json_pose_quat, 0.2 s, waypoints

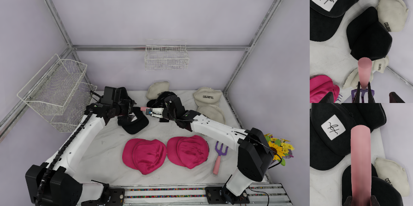R 395 41 190, 61 56 -56, 73 -13 67, 19. L 369 164 236, 54 -44 -71, 74 -14 65, 60. Camera -56 60 796, 64 -1 -76, -1 -100 1
{"right": {"position": [0.395, 0.041, 0.190], "rotation": [0.046, 0.591, 0.658, 0.464], "gripper": 0.019}, "left": {"position": [0.369, 0.164, 0.236], "rotation": [0.366, 0.748, 0.545, 0.097], "gripper": 0.060}}

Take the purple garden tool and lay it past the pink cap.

{"right": {"position": [0.395, 0.040, 0.186], "rotation": [0.045, 0.592, 0.660, 0.459], "gripper": 0.000}, "left": {"rotation": [0.367, 0.748, 0.545, 0.094]}}
